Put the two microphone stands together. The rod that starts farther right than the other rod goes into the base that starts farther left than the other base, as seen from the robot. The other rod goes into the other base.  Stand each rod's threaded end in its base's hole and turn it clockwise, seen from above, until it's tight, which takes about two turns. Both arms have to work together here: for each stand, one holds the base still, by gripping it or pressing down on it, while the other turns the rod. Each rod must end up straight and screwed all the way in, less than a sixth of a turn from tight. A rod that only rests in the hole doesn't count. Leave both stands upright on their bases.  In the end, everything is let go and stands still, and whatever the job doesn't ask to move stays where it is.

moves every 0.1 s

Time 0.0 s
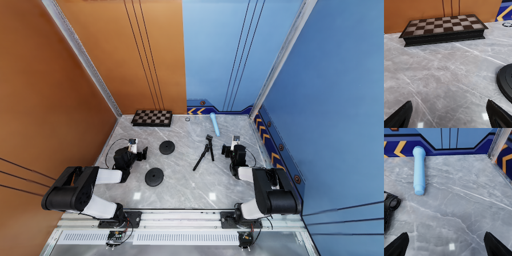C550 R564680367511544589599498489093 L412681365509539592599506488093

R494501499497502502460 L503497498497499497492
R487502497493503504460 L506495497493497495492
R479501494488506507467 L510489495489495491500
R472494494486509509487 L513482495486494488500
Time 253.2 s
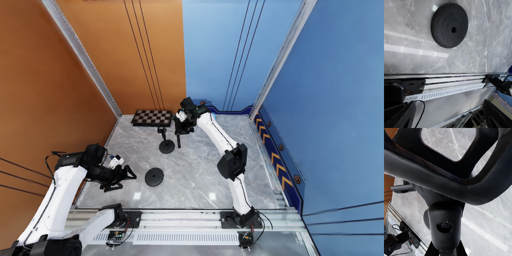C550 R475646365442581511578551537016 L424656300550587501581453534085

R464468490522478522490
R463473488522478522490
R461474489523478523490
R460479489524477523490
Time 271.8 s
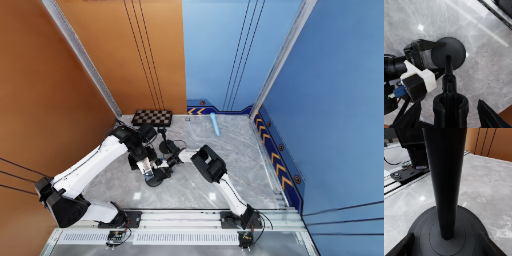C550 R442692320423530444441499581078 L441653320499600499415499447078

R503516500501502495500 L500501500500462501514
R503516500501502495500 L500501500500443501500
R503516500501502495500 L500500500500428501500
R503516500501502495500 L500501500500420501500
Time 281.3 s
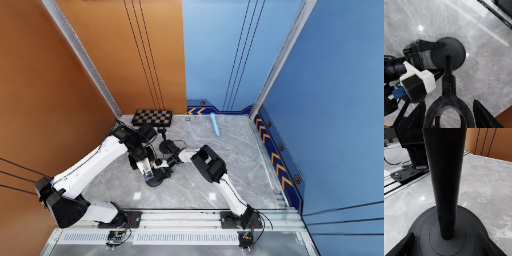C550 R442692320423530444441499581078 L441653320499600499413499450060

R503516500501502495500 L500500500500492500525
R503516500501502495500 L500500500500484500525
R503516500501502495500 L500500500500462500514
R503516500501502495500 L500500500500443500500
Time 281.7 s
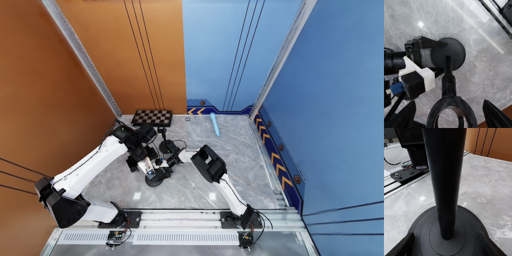C550 R442692320423530444441499581078 L441653320499600499425499434085

R503516500501502495500 L500500500500428500500
R503516500501502495500 L500500500501420501500
R503516500501502495500 L500500500501416501500
R503516500501502495500 L500500500501415500500
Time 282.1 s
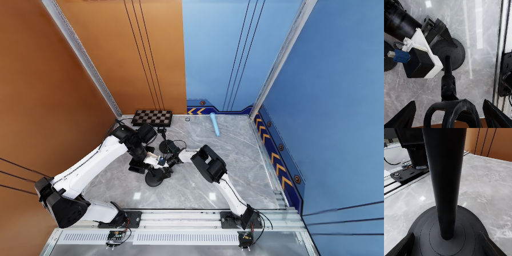C550 R442692320423530444441499581078 L442653319500600498489498401085

R503516500501502495500 L499500501501414500500
R503516500501502495500 L500500501501413500500
R503516500501502495500 L500500501501413501500
R503516500501502495500 L500500501501413501500
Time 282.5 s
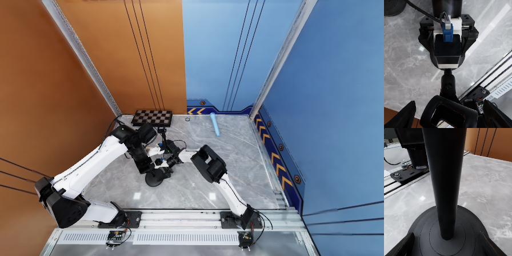C550 R442692320423530444441499581078 L442653320500600498566498425085

R503516500501502495500 L500500501501413501500
R503516500501502495500 L500500502502413501500
R503516500501502495500 L500500503502413501500
R503516500501502495500 L499501503502413501500
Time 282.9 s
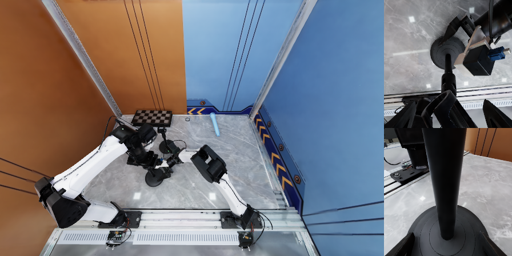C550 R442692320423530444441499581078 L442653320501600497600499498085

R503516500501502495500 L499501503502431501482
R503516500501502495500 L499501503503449501482
R503516500501502495500 L499500504503470501460
R503516500501502495500 L498500504503483501469
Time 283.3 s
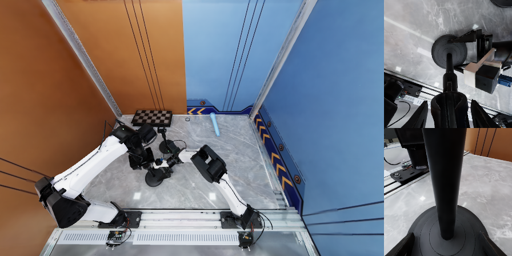C550 R442692320423530444441499581078 L442653319501600497589500545046

R503516500501502495500 L498499505504492501483
R503516500501502495500 L498499505504496501500
R503516500501502495500 L498500505504498501500
R503516500501502495500 L498499505504499501500
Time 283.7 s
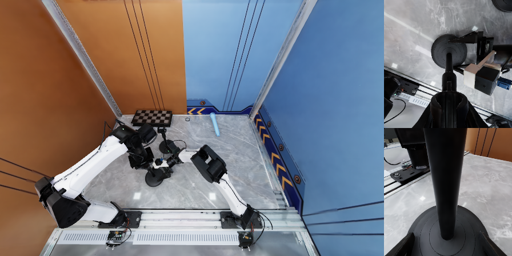C550 R442692320423530444441499581078 L442653319502600497587500550037

R503516500501502495500 L498500504503506501500
R503516500501502495500 L498499504503512501500
R503516500501502495500 L498499503503533501500
R503516500501502495500 L497499502503552501500
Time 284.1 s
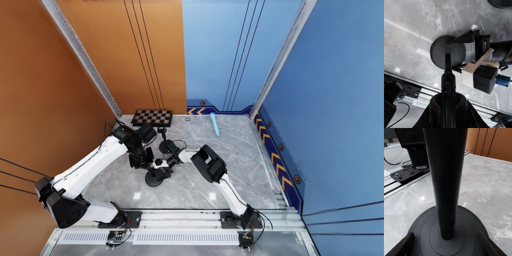C550 R442692320423530444441499581078 L442653320502600498593499538037

R503516500501502495500 L497499502503567501500
R503516500501502495500 L498500502502575501500
R503516500501502495500 L498500502502579501500
R503516500501502495500 L498500502502581501500
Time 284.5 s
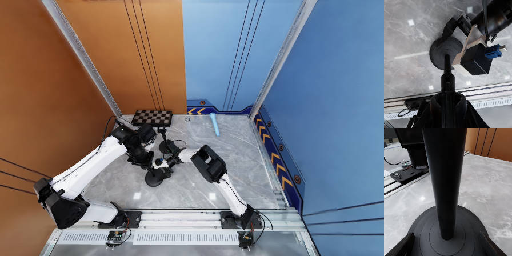C550 R442692320423530444441499581078 L442653320501600498596498473037

R503516500501502495500 L499500502502582500500
R503516500501502495500 L499500502502583500500
R503516500501502495500 L499500502502583500500
R503516500501502495500 L499500502502583500500
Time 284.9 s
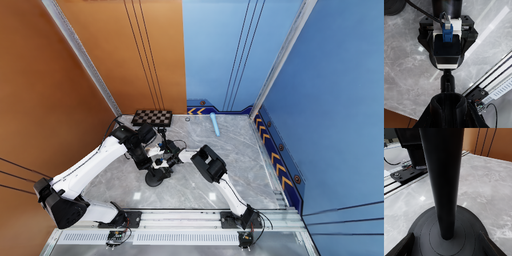C550 R442692320423530444441499581078 L442653319501600498551498414037

R503516500501502495500 L500500502502583500500
R503516500501502495500 L500499502501583500500
R503516500501502495500 L500499502501583500500
R503516500501502495500 L500499501501583500500
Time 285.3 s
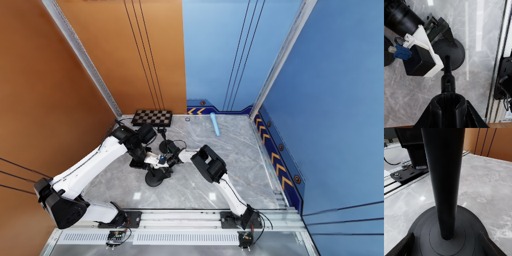C550 R442692320423530444441499581078 L441653319499600499478498402037

R503516500501502495500 L500499501501583500500
R503516500501502495500 L501499501501583500500
R503516500501502495500 L501499501501561500500
R503516500501502495500 L501499501501540499500
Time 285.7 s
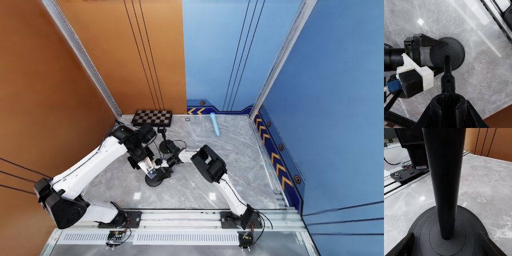C550 R442692320423530444441499581078 L441653319499600499422499437037

R503516500501502495500 L501499500500522499500
R503516500501502495500 L501499500500513500500
R503516500501502495500 L501499499500508500500
R503516500501502495500 L500499499500505500500
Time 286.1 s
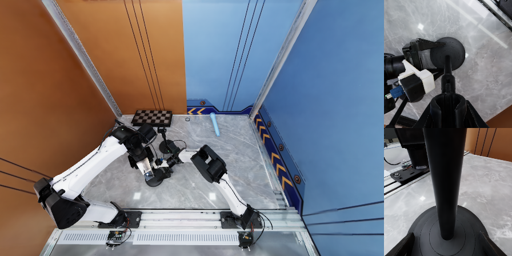C550 R442692320423530444441499581078 L441653320499600500415499448037

R503516500501502495500 L500499500500503500500
R503516500501502495500
R503516500501502495500
R503516500501502495500
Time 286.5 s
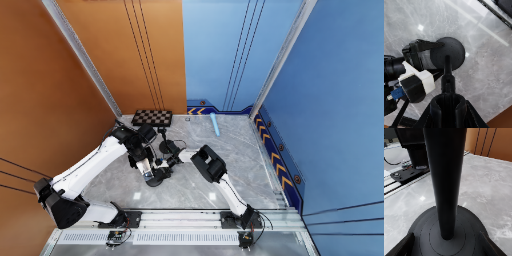C550 R442692320423530444441499581078 L441653320499600500413499450037

R503516500501502495500
R503516500501502495500
R503516500501502495500
R503516500501502495500 L500499500500499500523
R503516500501502495500 L500499500500499500523
R503516500501502495500 L500499500500499500513
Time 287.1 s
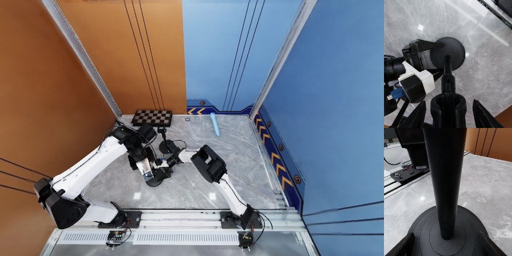C550 R442692320423530444441499581078 L441653320499600500413499450060

R503516500501502495500 L500499499
R503516500501502495500 L500500499
R503516500501502495500
R503516500501502495500 L500500499500492500526
R503516500501502495500 L500500499500484500526
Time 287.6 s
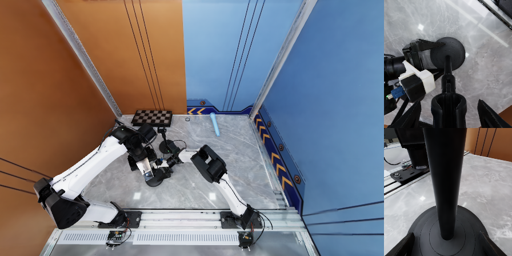C550 R442692320423530444441499581078 L441653319499600500415499447078

R503516500501502495500 L500500500500462500514
R503516500501502495500 L500500500500442500500
R503516500501502495500 L500500500500428500500
R503516500501502495500 L500500500500420500500
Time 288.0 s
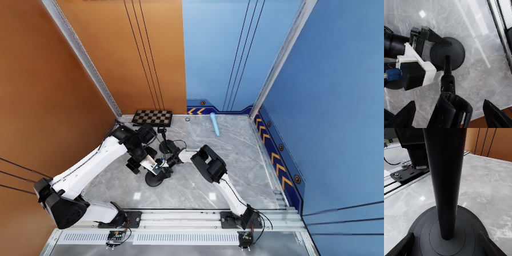C550 R442692320423530444441499581078 L441653319499600499452499412085

R503516500501502495500 L500500500500417499500
R503516500501502495500 L501500501501415499500
R503516500501502495500 L501500501501414499500
R503516500501502495500 L501500501501413499500
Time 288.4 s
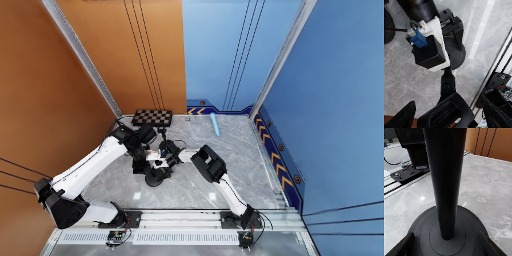C550 R442692320423530444441499581078 L441653319499600499530499404085

R503516500501502495500 L501501501501413499500
R503516500501502495500 L501501501501412499500
R503516500501502495500 L501501501501412499500
R503516500501502495500 L501501501501412499500
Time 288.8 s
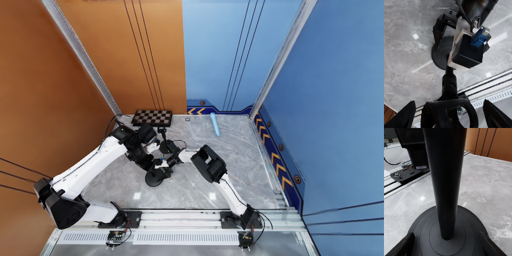C550 R442692320423530444441499581078 L441653320500600499590500457085

R503516500501502495500 L501501501501413499500
R503516500501502495500 L501501501501413499500
R503516500501502495500 L501501501501431499481
R503516500501502495500 L501501501501448499481
